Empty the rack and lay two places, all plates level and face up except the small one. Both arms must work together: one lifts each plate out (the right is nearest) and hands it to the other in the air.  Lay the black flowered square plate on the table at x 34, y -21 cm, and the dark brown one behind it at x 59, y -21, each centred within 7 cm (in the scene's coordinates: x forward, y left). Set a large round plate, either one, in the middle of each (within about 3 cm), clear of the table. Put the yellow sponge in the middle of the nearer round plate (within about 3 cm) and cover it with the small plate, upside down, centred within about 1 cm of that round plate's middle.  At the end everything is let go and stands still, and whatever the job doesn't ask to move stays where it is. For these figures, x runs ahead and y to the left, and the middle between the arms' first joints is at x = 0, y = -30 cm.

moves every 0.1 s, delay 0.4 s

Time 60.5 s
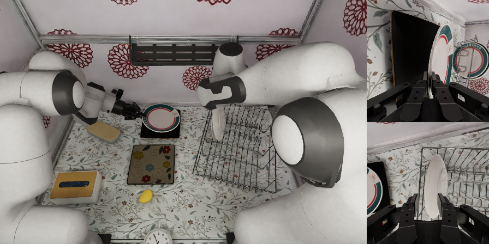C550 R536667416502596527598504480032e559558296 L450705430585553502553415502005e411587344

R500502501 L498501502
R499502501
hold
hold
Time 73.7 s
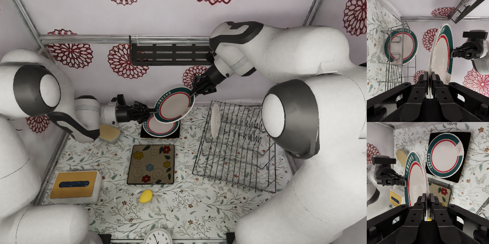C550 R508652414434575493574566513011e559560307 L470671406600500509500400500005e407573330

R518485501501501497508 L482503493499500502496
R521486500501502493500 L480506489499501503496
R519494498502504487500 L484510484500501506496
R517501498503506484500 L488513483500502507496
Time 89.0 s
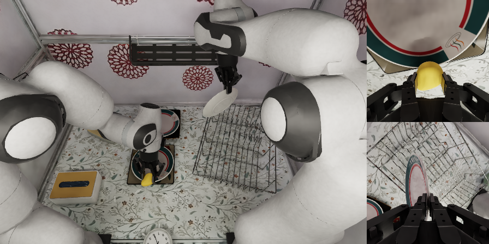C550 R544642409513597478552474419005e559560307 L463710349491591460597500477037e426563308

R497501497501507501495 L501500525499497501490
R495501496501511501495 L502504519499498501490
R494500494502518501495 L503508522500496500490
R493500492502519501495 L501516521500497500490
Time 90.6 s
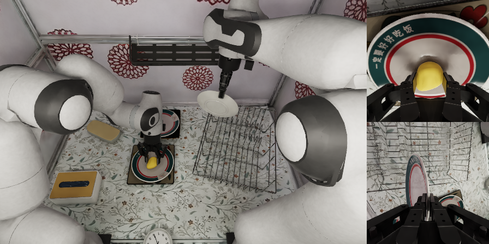C550 R537640401490598481467478408005e561557296 L464718371495591460599501489046e429572325

R498499503499508502495 L501488499
R499500502499504501495 L501493499
R498499503498509502495 L500494498
R497498505497517504495 L500494498
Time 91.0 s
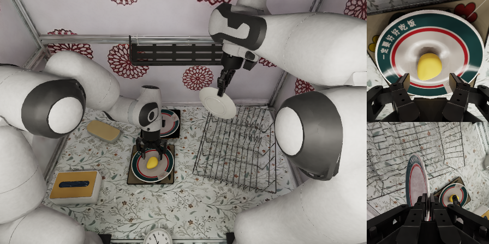C550 R536639402482596480449473418005e561558298 L464711371495591460599500488064e428569321

R498497506497519505495 L500494498
R498497506497518504495 L500496498
R496498505496518504495 L500499498
R496498505497519504495
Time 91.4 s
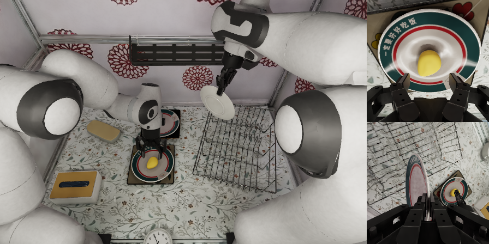C550 R535639403477595480439470427005e562558298 L464708371495591459599500488064e427568320

R498499505498516503495
R498499503498512503495
R497499501499507502495
R499500502500503501495
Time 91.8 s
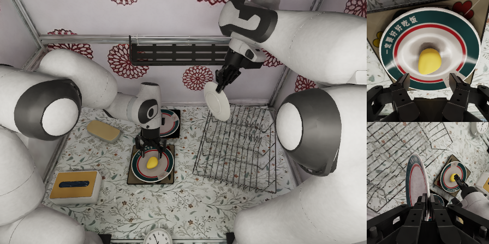C550 R535637405467593482423462449005e562558298 L464707371495591459599500488064e427568319

hold
hold
hold
hold
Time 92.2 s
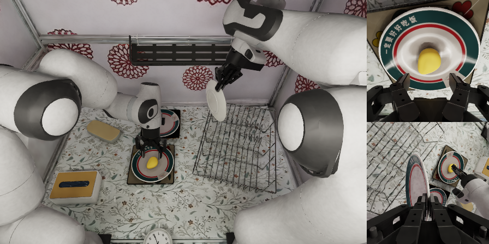C550 R534637406462591485417459461005e563558297 L464707371495591459599500489064e427568319

L500497501500499497500
L501495503501498494500
L500490507501497488500
L500487508501497484500
L500485510501496482500
L500484510501496481500
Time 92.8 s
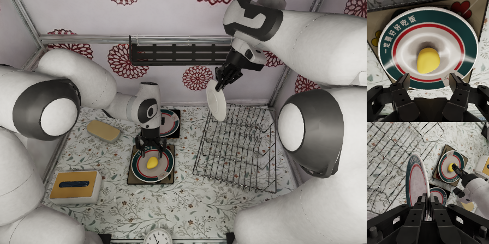C550 R534637406462591485417459462005e563558297 L465707371497591459599499489064e427568319

L502485510501496481495
L501484510501495481495
L501484510502495481494
L502483509502496480500
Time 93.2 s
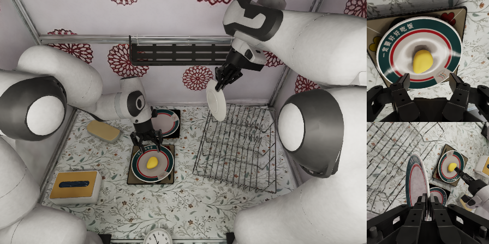C550 R534637406462591486417459462005e563558297 L465700375522590461597475495064e421565315

L501484509501496481500
L500484511501496481500
R501499499499502505495 L500484512501496481500
R502498499498504509495 L500484512501496481500
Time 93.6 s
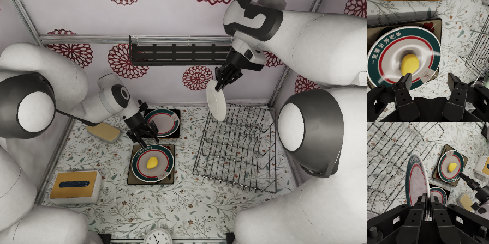C550 R534637406462591486417459462005e563558297 L465693380549580465586448501058e417564313

R505498498497506514495 L501485512501496481495
R504498498496507516495 L501484512501495481495
R503497498496507518495 L500484512501495481500
R503497498496507517495 L499484512502496481500
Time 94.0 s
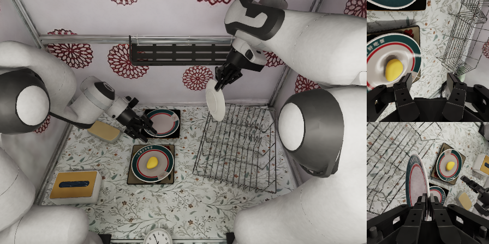C550 R534637406457589486418455464005e563558297 L465686384571564470568427505057e413564315

R503496498497508517495 L500484512501496481500
R503496498497508518495 L500485512501496481500
R501497498496507518495 L499485512501496481500
R500497498496506518495 L499484512501495481500
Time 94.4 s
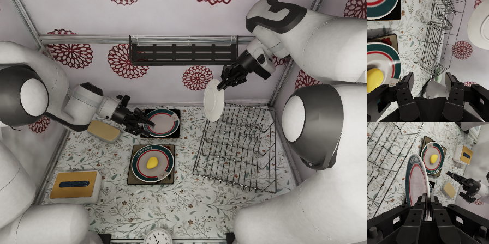C550 R536636406436576487428435476005e565558298 L465678388588541477544410508052e409566319

R492497498498504518495 L499484512501495481495
R487497497499503519495 L500485511501496482495
R481498497498502520495 L499485512502496482494
R480498499499502520495 L499485513502495481500
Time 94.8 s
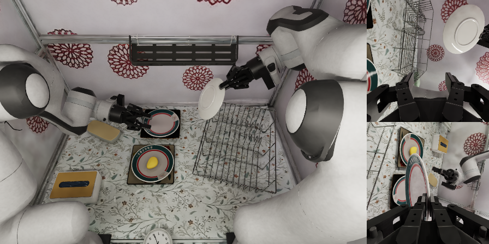C550 R537634406417556493445417487005e567558300 L465671393598514484516402509052e404570325

R479498498499501520495 L499485512501495481500
R479497497499501520495 L499485511501496481500
R480497498499501519495 L499485511501496483500
R483499499500501516495 L499488510501497485500
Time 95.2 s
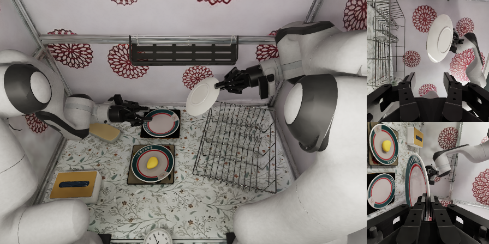C550 R532634405406534495466406491005e568559303 L465664397599490490491401507047e401575331

R487498498500501512495 L500492508501497489500
R490496498499500510495 L500494507501498491495
R491496498500500509495 L499495505500498493495
R492498499500500508495 L499495504500499493500
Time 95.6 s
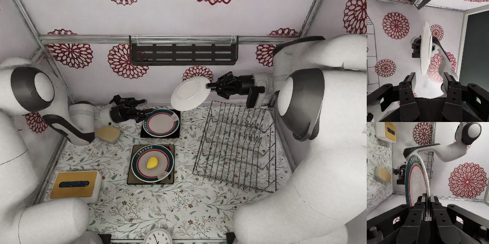C550 R523633405400506497494400493005e568561310 L465657402593463496463407504045e396582338

R492499499499500508495 L499496504500498493500
R494498498500500507495 L500497504501499494500
R494497498500500506495 L500498504500499495500
R494498498499500506495 L499497504500499495500
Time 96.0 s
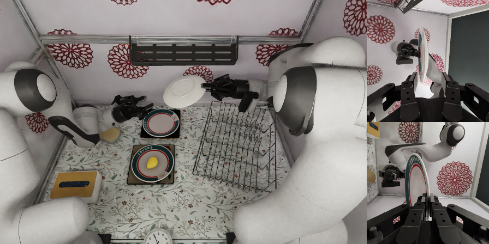C550 R518633404401490498510401493005e568563315 L464653404586449499449414502040e394587342

R496497498500500504495 L500499503500499497500
L500502501
R501498499 L500503501
R500497498 L500503500
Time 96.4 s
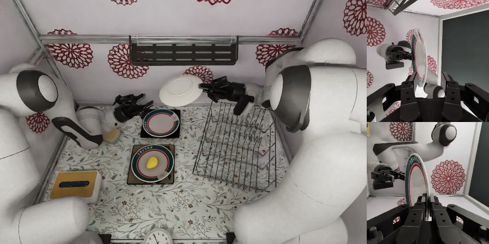C550 R515633404402481499519402493005e568565318 L464650406581442501442419500040e393590344

R500498498 L501503500
R500498498 L501503500
hold
hold
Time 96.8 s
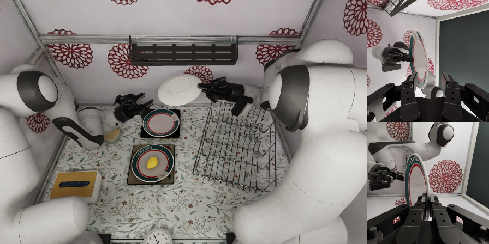C550 R515633404402480499520402493005e568565319 L464650406580440501440420500040e393590344

hold
hold
hold
L504497500
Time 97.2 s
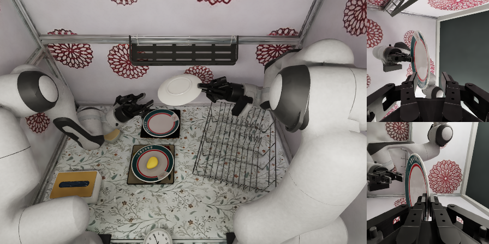C550 R515632404402479499521402493005e568565319 L464650406580440501440420500040e393591344

L508493501
L518485501
L525480502500500499500
L526480501500500499489
L521483501500499500489
L511489501499499500475
L506492500499500500483
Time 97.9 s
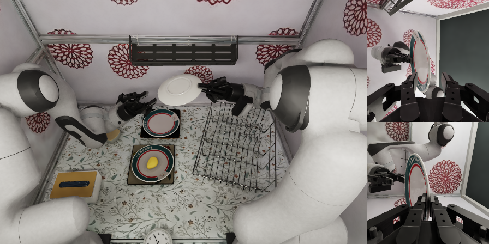C550 R515632404402479499521402493005e568565318 L469647406580440500440420499040e395589343

L503497501499500500472
L502499501499499500480
L501498501499499500489
hold
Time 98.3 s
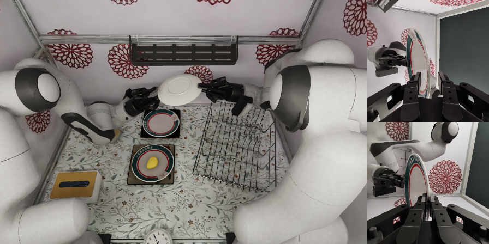C550 R515632404402479499521402493005e568565318 L477641406580440499440420499024e399585341

L500498501
hold
hold
hold
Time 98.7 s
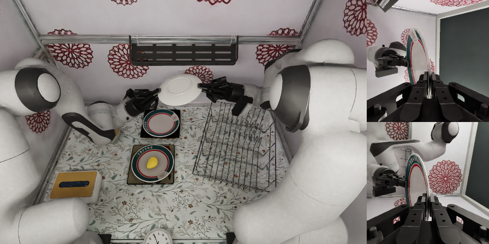C550 R515632404402479499521402493005e568565318 L477641406580440500440420499005e399585341

hold
R500501500500500500514
hold
R501502500500500500516
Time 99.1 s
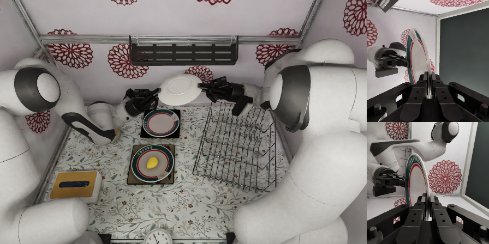C550 R515632404402479499521402493005e568565318 L477640406580440500440420499005e399585341

R502502501500500500507 L499499497
R510503501500500500513 L495503497
R517504501500500500510 L490508498
R528498501500500500508 L484517493501500504496
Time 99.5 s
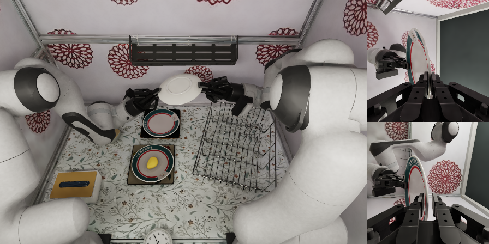C550 R515632404402479499521403493017e568565318 L477641407580440502440420499005e399585341

R533493501 L482524488501501507496
R524493500 L488517489500501506496
R515492500 L492516487500500508496
R509491500 L494522481500500512496
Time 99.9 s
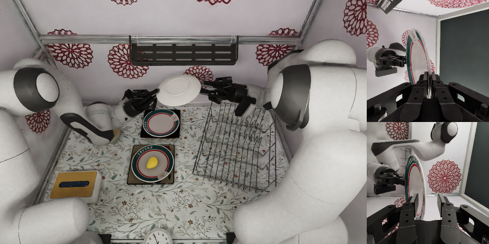C550 R519633404402479500521403493032e569565319 L475643406581441501441419499005e398585341

R512489501 L490525478500500513496
R511493500 L487523479500500511496
R504499499 L491525480501500513496
L492524480501500513496
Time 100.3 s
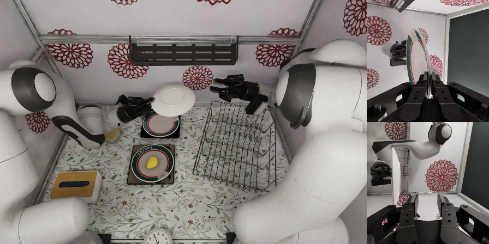C550 R528630404402478499522403493032e571565319 L470650403585448501448415500005e396584340

L491523478500500513496
L490525478500501513496
L490525479500501513496
L490523479500500512496
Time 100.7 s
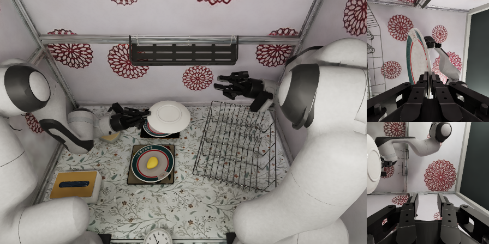C550 R531627404402478499522403493032e572565318 L465662393595468501468405500005e396579335

L490524479500500513496
L491523478500500513496
L492519482500500510496
L493515487500500508496
